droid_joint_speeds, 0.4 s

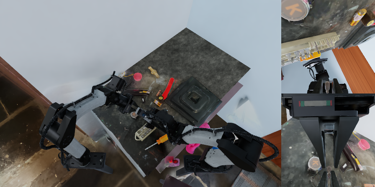R joints 58 82 28 31 8 -22, 231 13 127, 60 69 -40, 80 -46 39, 5. L joints -28 94 59 -32 45 -89, 250 40 121, -10 -75 -65, 80 -45 40, 15. Camera -107 -3 936, 49 3 -87, 3 -100 -2

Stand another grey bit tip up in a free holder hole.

[-0.07, -0.24, 0.09, -0.51, -0.13, -0.08, 1.00, 0.01, -0.04, 0.08, -0.29, -0.22, 0.31, 0.77]
